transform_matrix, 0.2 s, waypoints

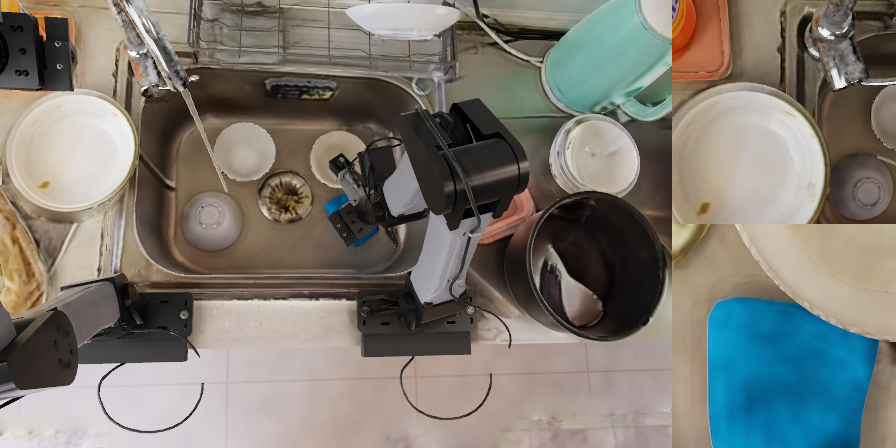R 196 -158 83, 16 13 -98, 59 -81 -1, 92. L 273 270 518, 44 0 -90, -1 -100 0, 92. Camera -5 5 1049, 18 -12 -98, -2 -99 12
right matrix: 0.795 0.585 0.161 0.196 0.571 -0.811 0.127 -0.158 0.204 -0.009 -0.979 0.083; gripper: 0.092
left matrix: 0.898 -0.005 0.440 0.273 -0.004 -1.000 -0.005 0.270 0.440 0.003 -0.898 0.518; gripper: 0.092

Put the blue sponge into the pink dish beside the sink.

right matrix: 0.787 0.598 0.151 0.197 0.585 -0.802 0.124 -0.158 0.195 -0.009 -0.981 0.071
